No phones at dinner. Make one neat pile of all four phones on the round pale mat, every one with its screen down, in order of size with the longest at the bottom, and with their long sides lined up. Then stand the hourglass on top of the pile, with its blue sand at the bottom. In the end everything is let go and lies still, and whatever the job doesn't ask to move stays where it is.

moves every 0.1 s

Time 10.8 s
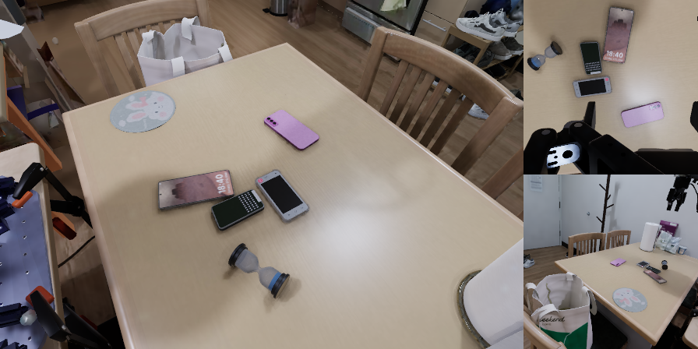C551 R468530348502600499464502593087e360461291

R499515499501502500500
R497530498501503501500
R497535498502504501500
R496542497502504501500
R497544497502504501500
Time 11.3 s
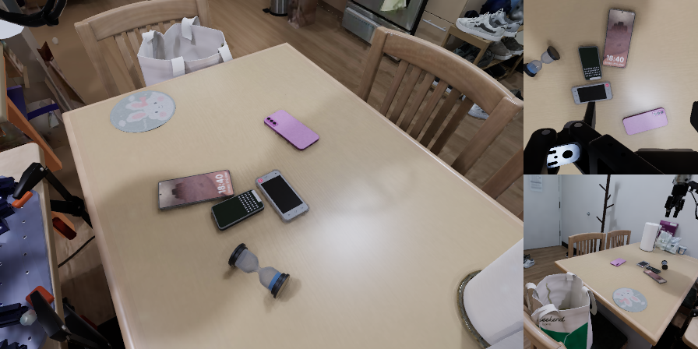C551 R467539347501600499465502594087e360461291

R497544497502504500500
R497546498502504500500
R497547498502504500500
R497546498502504500500
R497546498501504500500
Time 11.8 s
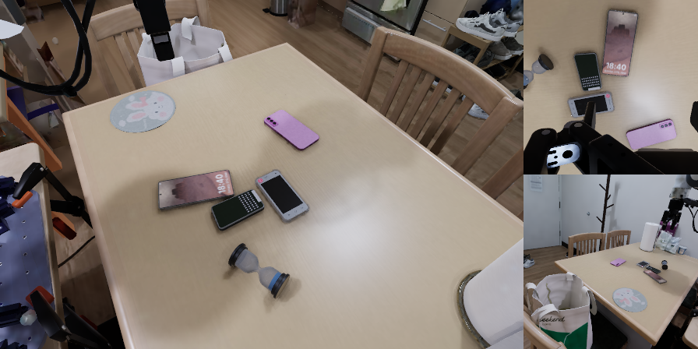C551 R466558346501600499468501595087e363461292

R497546498501503500500
R497545498501503500500
R497546498501503500500
R498546498501503500500
R498545498501503500500
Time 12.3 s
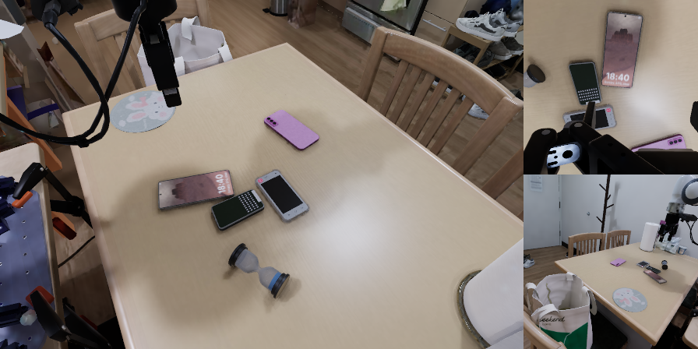C551 R465575346501600499469501595087e368460295

R498546498501504500500
R498547498501504500500
R499545498501504500500
R499546498501503500500
R499547498501503500500
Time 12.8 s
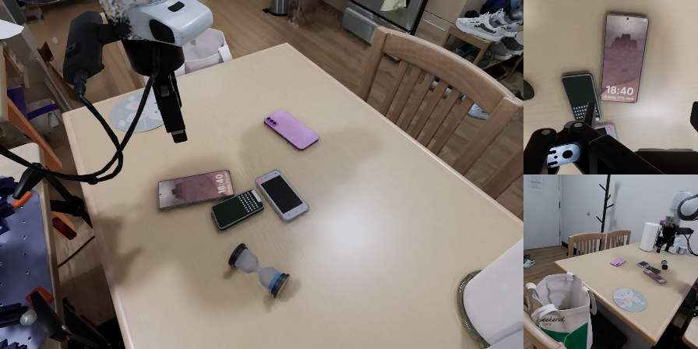C551 R464593345501600500471501596087e377461299

R499546498501503500500
R499547497501504501500
R499546497500504501500
R500544498500504500500
R501532499500503500500
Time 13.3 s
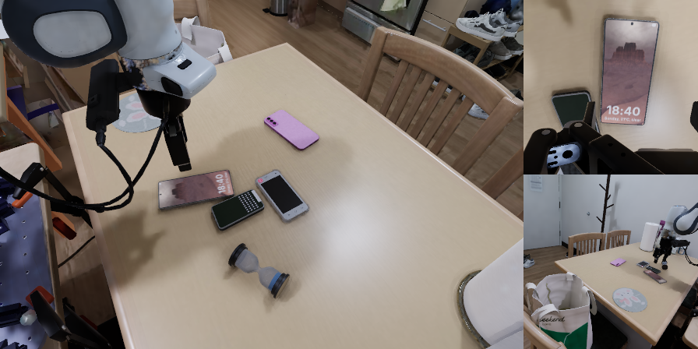C551 R463610344500600500473500596087e388464305

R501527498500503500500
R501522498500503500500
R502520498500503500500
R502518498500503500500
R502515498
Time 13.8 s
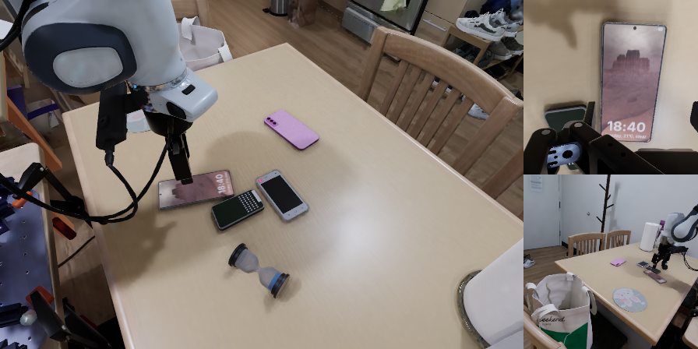C551 R462618344499600500475500597087e395467309

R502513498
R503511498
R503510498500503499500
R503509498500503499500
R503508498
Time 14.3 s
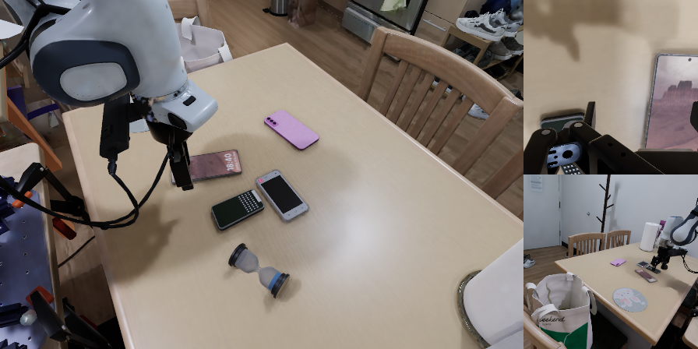C551 R462622344499600500476500597087e398468310

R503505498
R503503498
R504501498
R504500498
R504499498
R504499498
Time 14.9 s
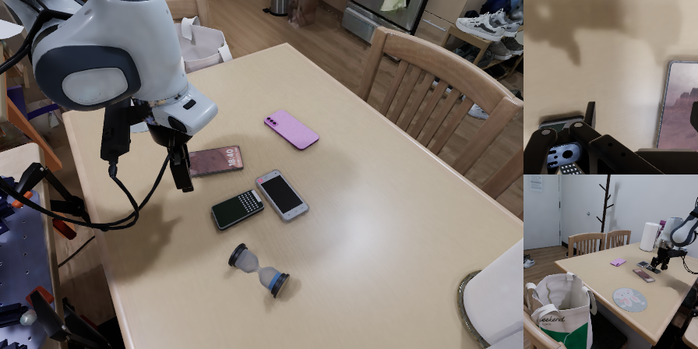C551 R462624344499600500477500597087e399469311

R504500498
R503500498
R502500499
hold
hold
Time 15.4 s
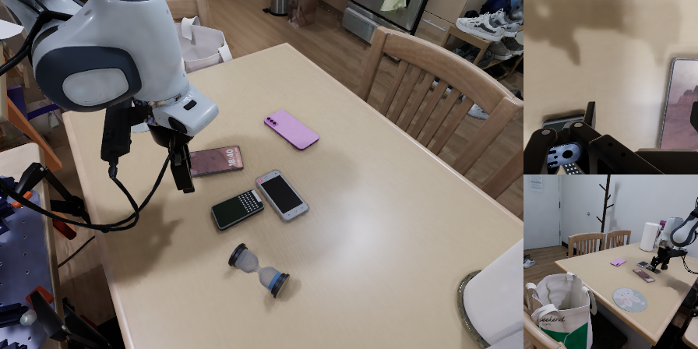C551 R462624343500600500478500598087e399469310

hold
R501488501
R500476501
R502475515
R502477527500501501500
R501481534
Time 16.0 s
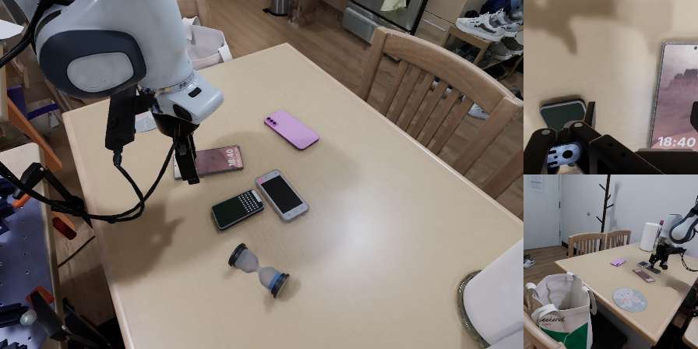C551 R465619347501600500479500598087e398468310

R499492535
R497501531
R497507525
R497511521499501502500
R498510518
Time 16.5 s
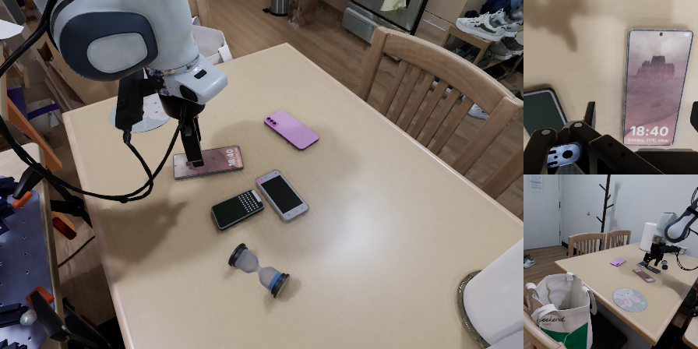C551 R466619356501600501480500598087e399469313

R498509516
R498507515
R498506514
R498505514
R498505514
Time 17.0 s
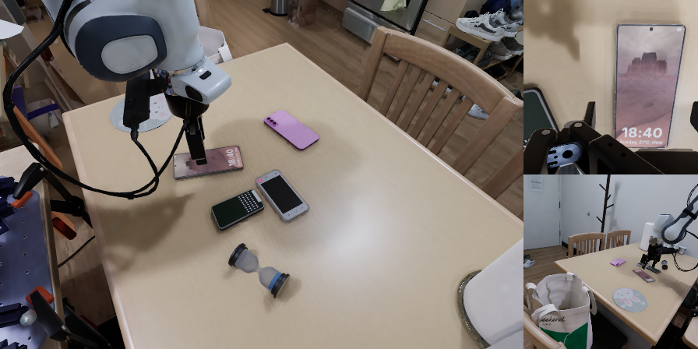C551 R467622360501600500480500598087e402471316

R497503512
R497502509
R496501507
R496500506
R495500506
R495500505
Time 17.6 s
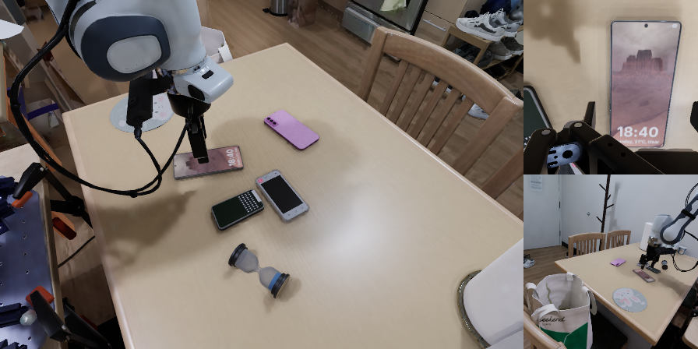C551 R467622361501600500480500598087e403472317

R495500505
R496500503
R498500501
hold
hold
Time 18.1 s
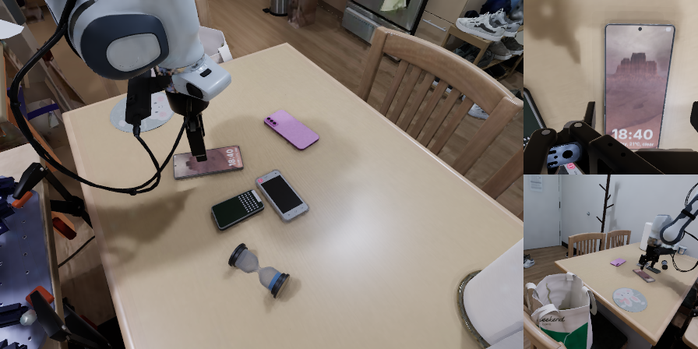C551 R466622363501600500480500598087e403472317

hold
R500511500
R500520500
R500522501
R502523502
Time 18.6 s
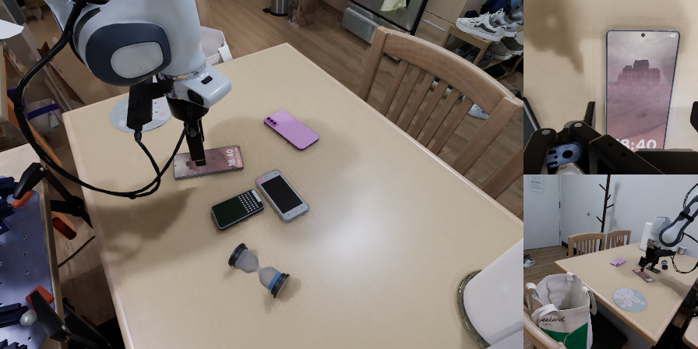C551 R465626362499600499480501598087e405474318

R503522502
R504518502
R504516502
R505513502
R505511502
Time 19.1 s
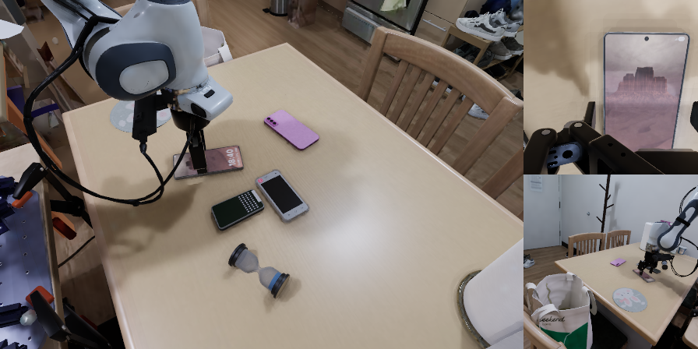C551 R465633362498600499480500598087e409477321

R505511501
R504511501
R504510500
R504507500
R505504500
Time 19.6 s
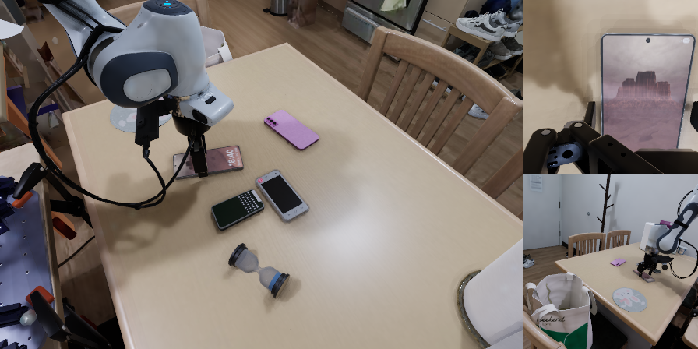C551 R465636363498600500480500598087e411479322

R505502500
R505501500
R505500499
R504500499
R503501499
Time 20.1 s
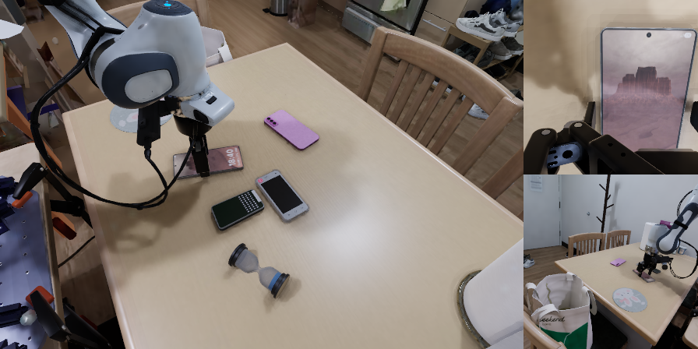C551 R466636363499600500480500598087e412480323

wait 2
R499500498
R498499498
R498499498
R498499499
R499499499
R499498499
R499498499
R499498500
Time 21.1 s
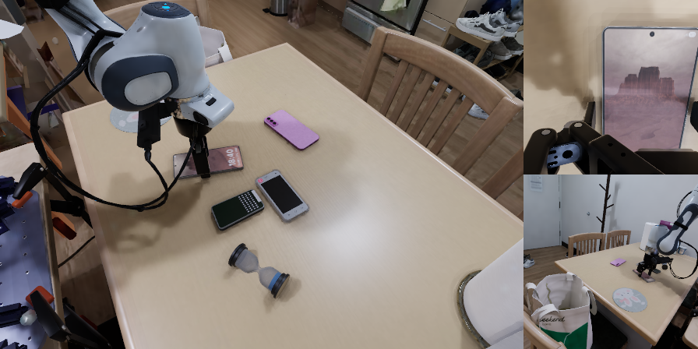C551 R466637363500600500480500598087e412480323

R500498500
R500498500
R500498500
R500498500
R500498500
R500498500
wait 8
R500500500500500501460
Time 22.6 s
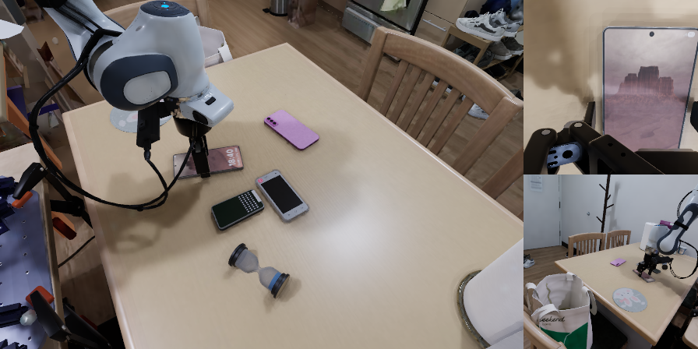C551 R466636363500600500480500598087e411480323

R500500500500500501460
R500500500500500501460
R500500500500500501460
R500500500500500501460
R500500500500500501460
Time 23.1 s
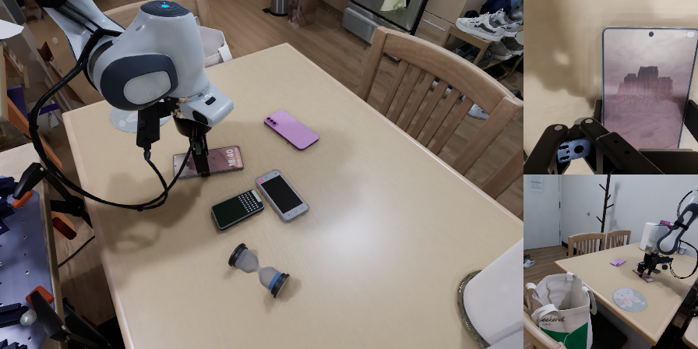C551 R466636363500600500480500598075e411480323

hold
hold
hold
hold
R500492501
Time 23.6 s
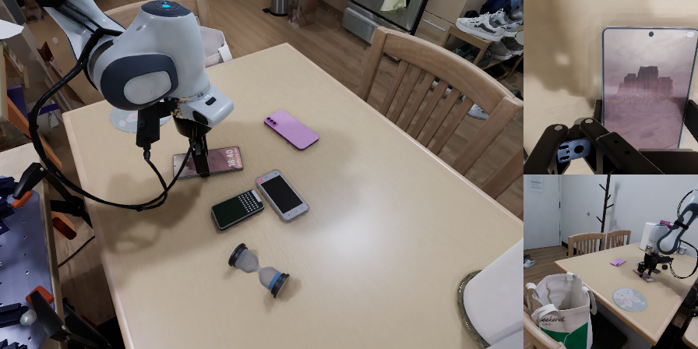C551 R466636362499600500480500598075e411479322

R500484501
R498474506
R496465511
R493474514
R492485514
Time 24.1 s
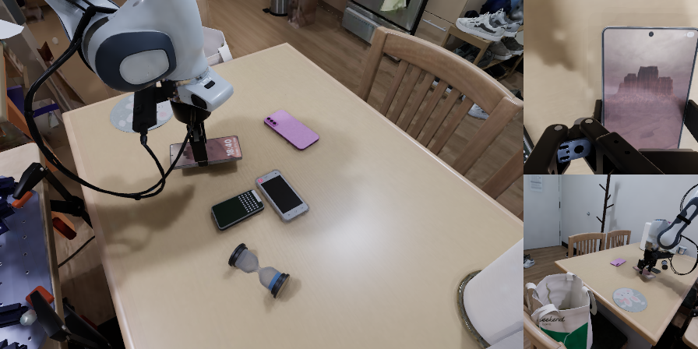C551 R466629365499600500479500598075e407476320

R491497512
R491504510
R491506509
R492507510
R493509511
